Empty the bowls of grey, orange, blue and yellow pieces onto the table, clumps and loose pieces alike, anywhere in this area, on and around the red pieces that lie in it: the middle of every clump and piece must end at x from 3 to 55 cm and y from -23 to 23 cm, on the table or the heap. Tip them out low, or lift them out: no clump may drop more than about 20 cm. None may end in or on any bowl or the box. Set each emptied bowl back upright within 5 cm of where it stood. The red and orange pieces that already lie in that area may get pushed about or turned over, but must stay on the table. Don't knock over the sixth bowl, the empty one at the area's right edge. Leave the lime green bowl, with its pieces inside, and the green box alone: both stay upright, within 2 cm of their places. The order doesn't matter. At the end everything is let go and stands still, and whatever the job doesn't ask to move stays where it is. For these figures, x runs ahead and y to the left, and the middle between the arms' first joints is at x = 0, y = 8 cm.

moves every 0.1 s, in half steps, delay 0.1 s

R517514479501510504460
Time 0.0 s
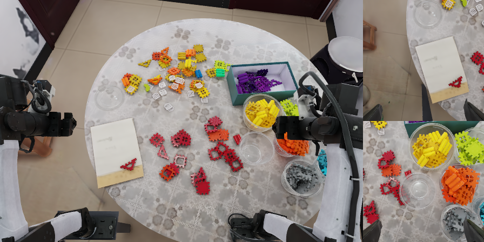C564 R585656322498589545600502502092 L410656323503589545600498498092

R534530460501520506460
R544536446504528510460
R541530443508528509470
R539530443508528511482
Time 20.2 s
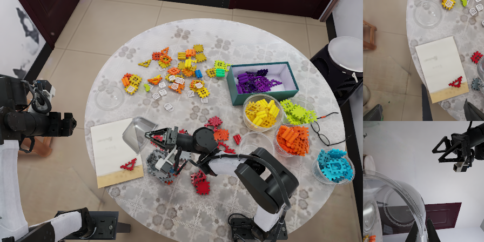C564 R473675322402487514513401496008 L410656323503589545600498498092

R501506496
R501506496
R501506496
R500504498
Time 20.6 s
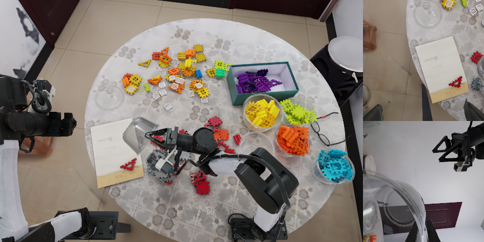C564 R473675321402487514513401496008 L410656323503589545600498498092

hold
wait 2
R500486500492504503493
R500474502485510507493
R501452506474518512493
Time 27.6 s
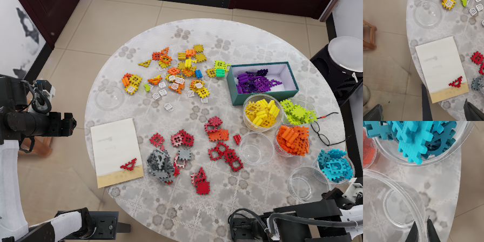C564 R631708279510589545572525435008 L410656323503589545600498498092

R492532503502502510493
R492530503502500510493
R492528503502500510493
R493528505502500510493
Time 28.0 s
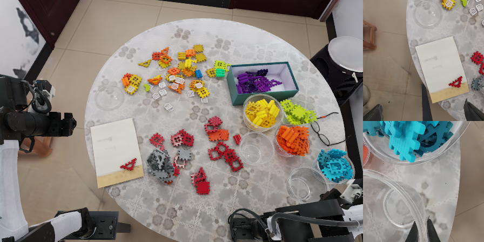C564 R632711278510589544570525433008 L410656323503589545600498498092

R492528503502500510493
R492522503502500510493
R492516503501500508493
R495512505503498508493
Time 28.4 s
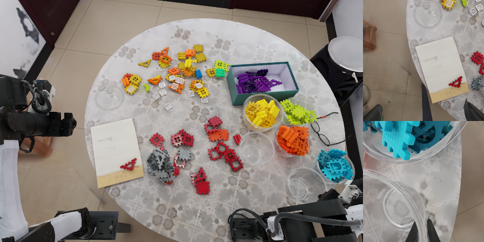C564 R631714278509589544569526433008 L410656323503589545600498498092

R493510505503498508493
R495510505503498508493
R495510505503498506493
R495506505503498506493
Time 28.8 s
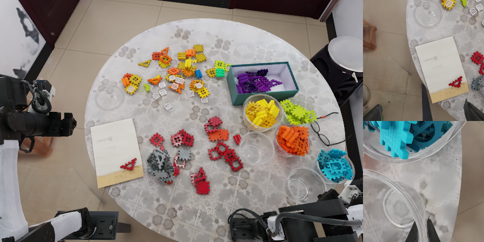C564 R631715278508590544569526433008 L410656323503589545600498498092

R497502505
R497500505
R499498504
hold
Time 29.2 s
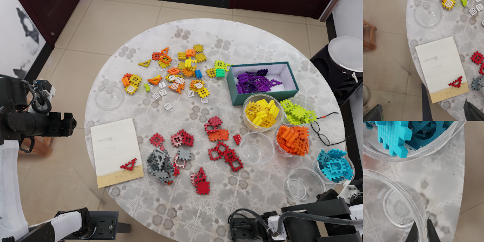C564 R631715279506590544569528433008 L410656323503589545600498498092

hold
hold
hold
hold
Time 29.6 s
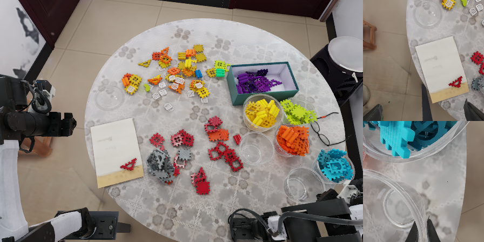C564 R631715279506589545569529433008 L410656323503589545600498498092

hold
hold
R502498500500500498525
R502498500500500498525
R502498500500500498517
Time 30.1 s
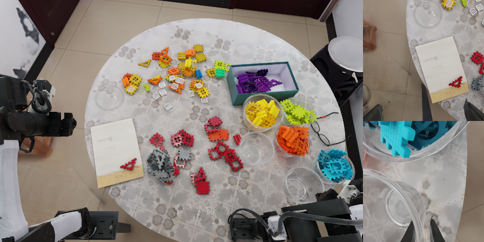C564 R631715279506589545569529433023 L410656323503589545600498498092

hold
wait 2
R498488500501500492500
R496478501502498488500
R493458495502502473500
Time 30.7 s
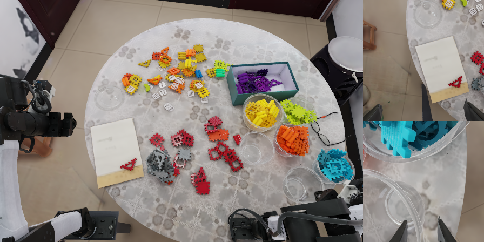C564 R631714279508589545569528433032 L410656323503589545600498498092

R490446489503504467500
R496446490503520479500
R505456493502536498500
R514468498502550514486
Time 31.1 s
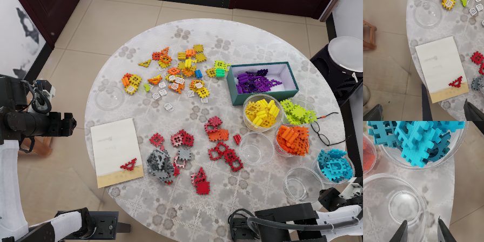C564 R631705279523585547573517434032 L410656323503589545600498498092

R531464501500558514486
R543458505500562512493
R546464507500564514500
R550478506501566516500
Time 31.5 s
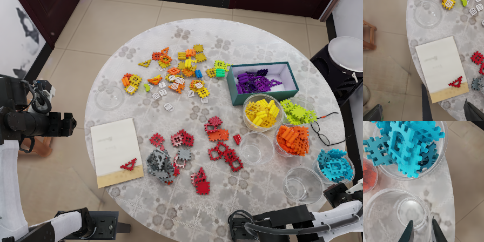C564 R634700281528586542553523419018 L410656323503589545600498498092

R552486508501566516500
R540490500500552510500
R540494500499550508500
R541498502499546506500
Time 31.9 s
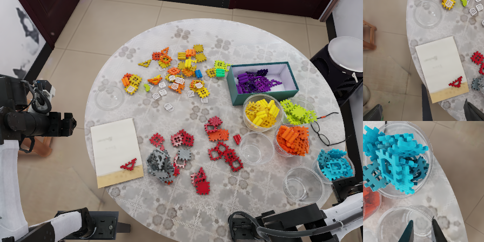C564 R638698283529589536530527408018 L410656323503589545600498498092

R543500505499544504500
R533498501498534502500
R528498497498532500500
R528500497500530498500
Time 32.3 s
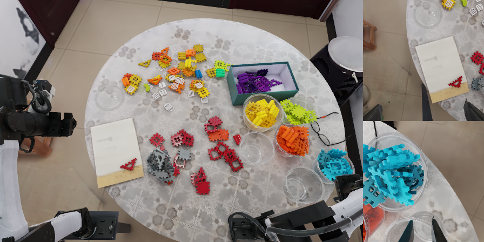C564 R642700285530590531514528405018 L410656323503589545600498498092

R528504497498530498500
R526506498498528500500
R524510496498528502500
R524506496498526500500
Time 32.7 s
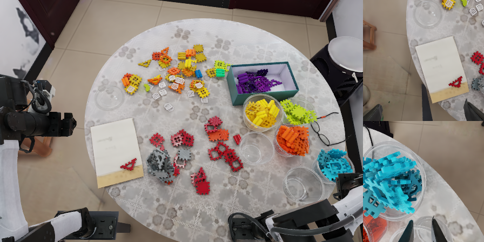C564 R643701286532590529505529404018 L410656323503589545600498498092

R519502495498520498500
R517498493498514498500
R515496493497510496500
R515496493495510497500
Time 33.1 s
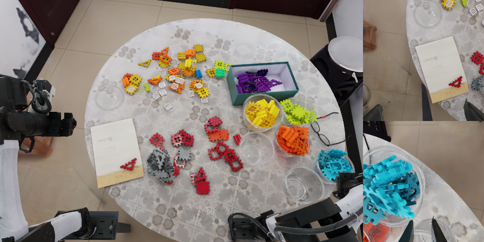C564 R644702286532591527498529404018 L410656323503589545600498498092

R515496493495508497500
R514494496497506496500
R510494498
R506494499
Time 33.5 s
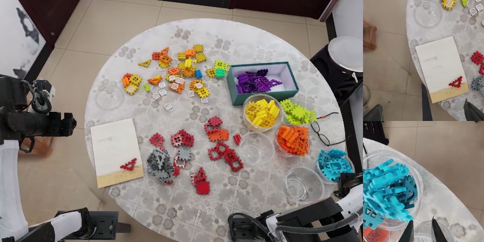C564 R646702286533591525495528404018 L410656323503589545600498498092

R504496499
hold
hold
hold
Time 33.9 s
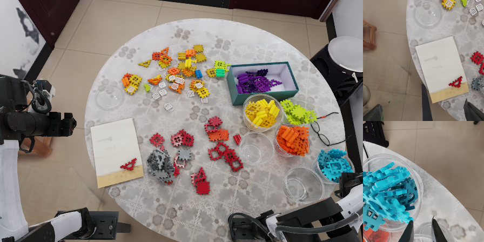C564 R646702286534591524494528404018 L410656323503589545600498498092

hold
R505512503
R509518507
R507524507500498500500
R503526506
R497528505
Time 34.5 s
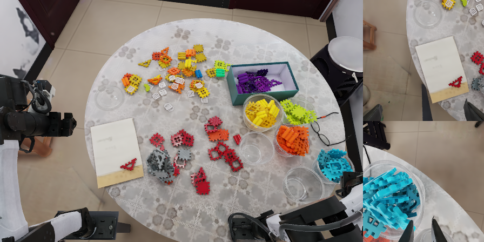C564 R649702287537590525495529404018 L410656323503589545600498498092

R492534503497496505500
R490536502497496505500
R488538500497496507500
R483538497495498507500
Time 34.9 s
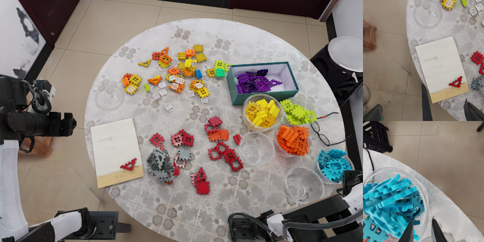C564 R652703288539588526496530405018 L410656323503589545600498498092

R481532495495498507500
R479528493495498507500
R479528493497498507500
R481526493497498509500
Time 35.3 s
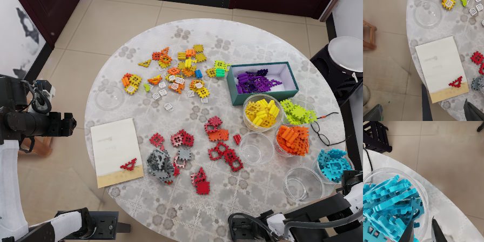C564 R652704289539588526497530405018 L410656323503589545600498498092

R479526493497498509500
R485518496497498507500
R487514496
R492508499
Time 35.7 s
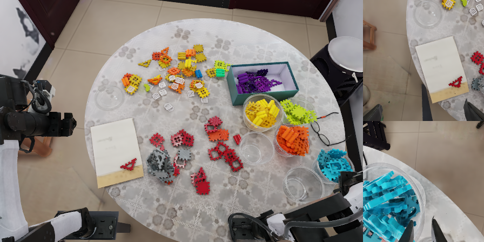C564 R651707288537590525496529404018 L410656323503589545600498498092

R494506499
R496502501
hold
hold
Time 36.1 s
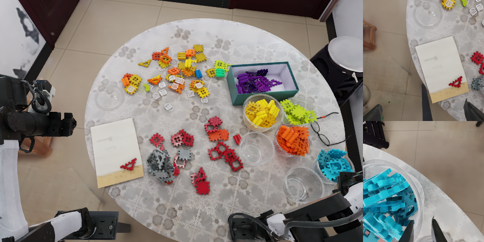C564 R650708288535590525496528404018 L410656323503589545600498498092

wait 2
R503504504
R505510505
R505514507
R507514507
R509514507
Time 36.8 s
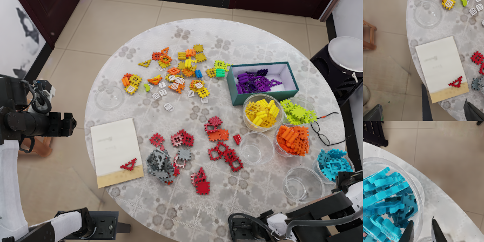C564 R650709288534591525497528404018 L410656323503589545600498498092

R511514504
R509514505
R509516503
R509510503
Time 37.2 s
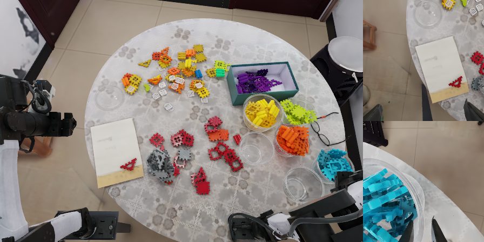C564 R651712289534591525497528404018 L410656323503589545600498498092

R509510503
R511510502
R511512504
R507508503
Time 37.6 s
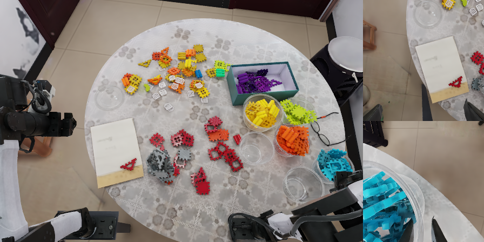C564 R651714290534591525497528404018 L410656323503589545600498498092

R506502501
R504500499
R504500499
R506500499
R504500499
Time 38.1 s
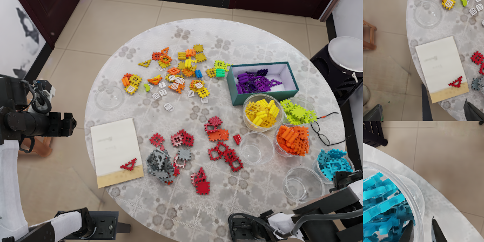C564 R652715290534591525498528404018 L410656323503589545600498498092

R504498499
hold
R504498499
hold
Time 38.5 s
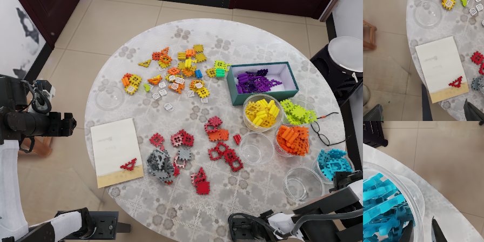C564 R652715290534590525497528404018 L410656323503589545600498498092

hold
hold
R502500500500500498482
R502500500500500498482
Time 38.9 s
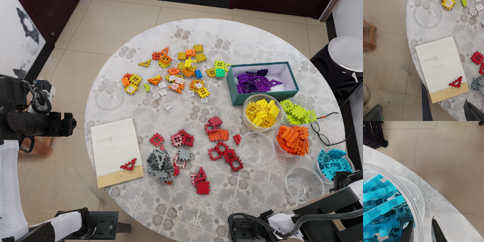C564 R652715290535590525497528404013 L410656323503589545600498498092

R498500498500500500493
R498500498500500500493
R498500500500500500493
R498488500
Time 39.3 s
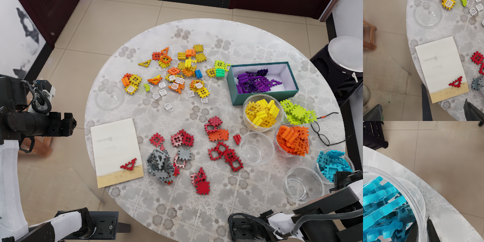C564 R652715290535590525497528404008 L410656323503589545600498498092

R498474500
R500444502500498500493
R505412505500496500493
R524374512505486493493
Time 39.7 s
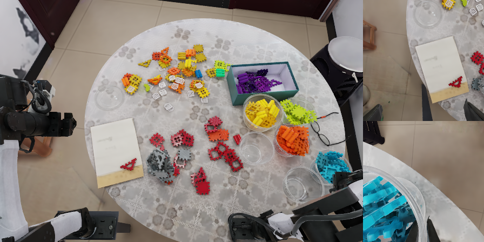C564 R649714289530593522495525403008 L410656323503589545600498498092

R542344522510476484493
R529332528511462482493
R506334527512456484493
R469348533512452486493
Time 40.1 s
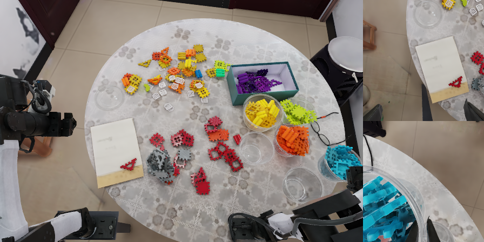C564 R650696290525594523504523403008 L410656323503589545600498498092

R446354539514450486493
R430384544516452485493
R425412551518452483493
R434438543514460488493
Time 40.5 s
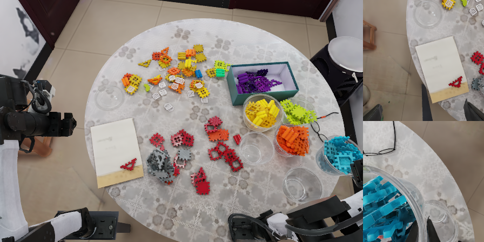C564 R641680293520594529524524406008 L410656323503589545600498498092

R430456542513462492493
R424468541512462496493
R425476538510466496493
R419480537510466498493
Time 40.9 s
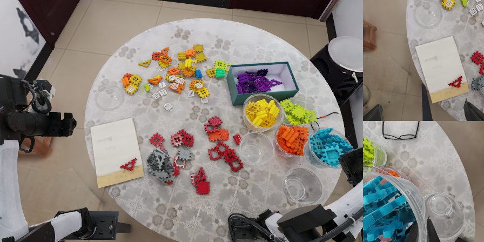C564 R631676298518592534542524413008 L410656323503589545600498498092

R415484540508466501493
R423484535508468501493
R421484537508468501493
R419484539508468501493
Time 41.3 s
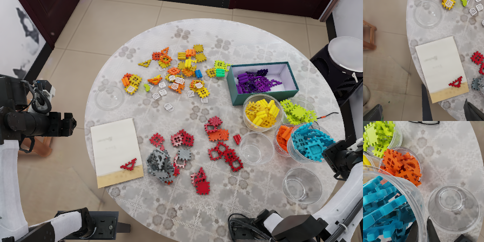C564 R619675304512592537556525421008 L410656323503589545600498498092

R421486537509470503493
R423486537507472503493
R421486539507474503493
R425486536507476503493
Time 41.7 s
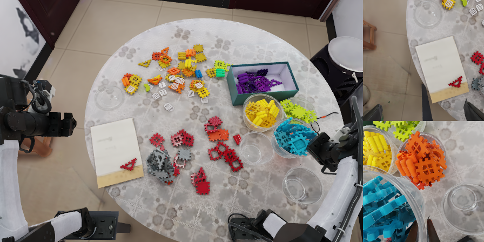C564 R607675311505592539570525433008 L410656323503589545600498498092

R427486538507478503493
R428486542506476501493
R432486543506476501493
R433486547505478503493
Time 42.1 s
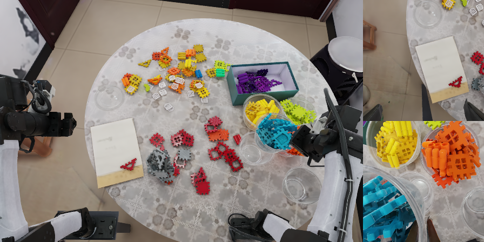C564 R596675317499592540579525444008 L410656323503589545600498498092

R434486553505478503493
R434478557509478503493
R435470561512476500493
R433466562512476500493
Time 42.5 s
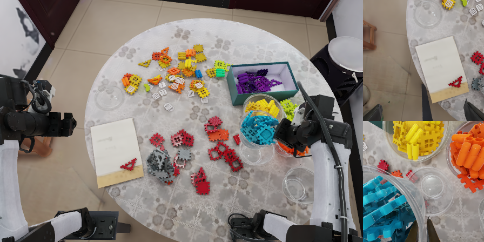C564 R583678324492593536587525457008 L410656323503589545600498498092

R431468564511476502493
R432470566511476502493
R432470566511476502493
R430468566511474504493
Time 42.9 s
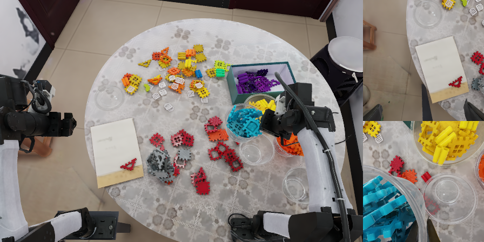C564 R572678333487593535592525470008 L410656323503589545600498498092

R428470568511474504493
R428476570511474504493
R424478569511472504493
R445476549509478505493
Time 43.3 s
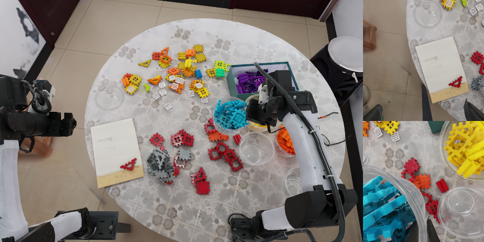C564 R561678342482593533595524482008 L410656323503589545600498498092

R447486549511478506493
R444496552511476506493
R431508560509472507493
R442504544507476507493
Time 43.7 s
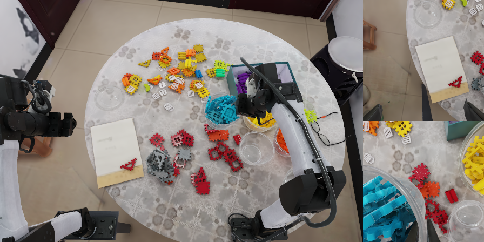C564 R555681349480593532597524490008 L410656323503589545600498498092

R444506543509476509493
R443506548509476509493
R434516555509472509493
R444512543508476509493
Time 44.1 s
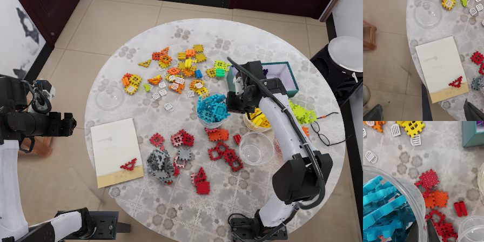C564 R547688356477593529597524501008 L410656323503589545600498498092

R444510543508476509493
R439508550509476509493
R431514560510472511493
R442510544508476509493
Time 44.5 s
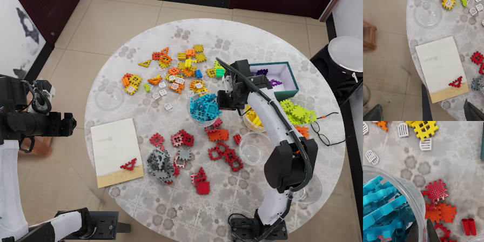C564 R540696363475593527597524509008 L410656323503589545600498498092

R444510543508476511493
R445502545510478511493
R441502550510478511493
R446502539508478511493
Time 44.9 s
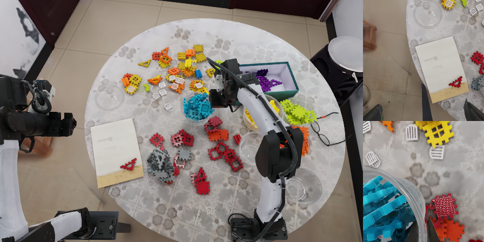C564 R534703368472593524596524518008 L410656323503589545600498498092

R453498534508480511493
R464486526508484511493
R466482526508486511493
R465480524508486511493
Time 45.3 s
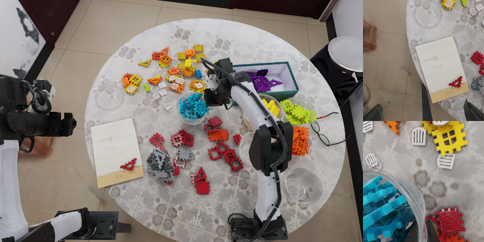C564 R530707372471593522594524523008 L410656323503589545600498498092

R465484522506486509493
R466488518504486510493
R466488516504486510493
R468486515506486509493
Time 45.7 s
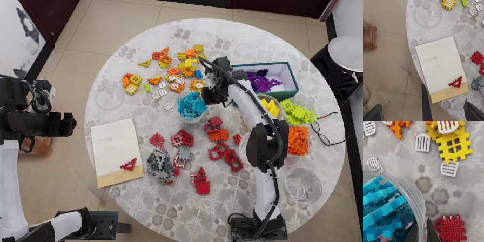C564 R528708375470593522593524526008 L410656323503589545600498498092

R470484515506488509493
R473480510506488509493
R475478508504490510493
R477476508504492512493
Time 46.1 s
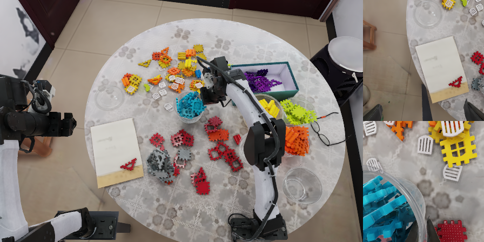C564 R527709376470593521593524529008 L410656323503589545600498498092

R477476508506492511493
R479476507506492511493
R479478507504492510493
R481478509506494509493
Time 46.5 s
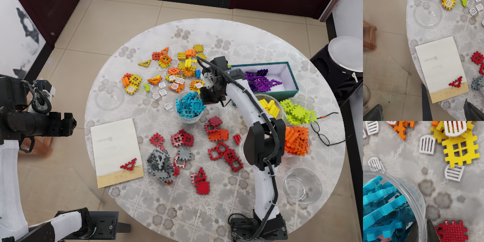C564 R526709376468592521592525530008 L410656323503589545600498498092

R486486504503496506493
R494496499
R498496500
hold
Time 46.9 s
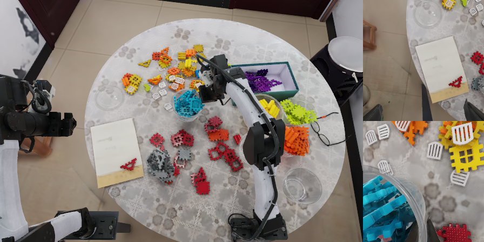C564 R524707377465591522591528532008 L410656323503589545600498498092

hold
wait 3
R500496498503500495493
R500490498509498491493
R495478497519494481493
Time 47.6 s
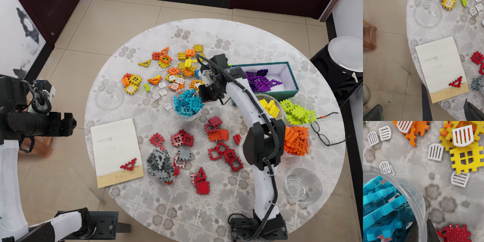C564 R524706377465591522590527533008 L410656323503589545600498498092

R495464497530490473493
R498454490535490466493
R504438489541490463493
R509434491543490463493
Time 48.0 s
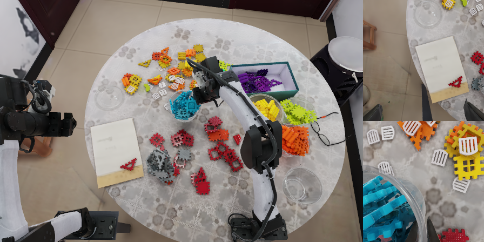C564 R519705377473591531590513542008 L410656323503589545600498498092

R513438490542492461493
R516448487542492459493
R516456485542492459493
R516458483542494459493
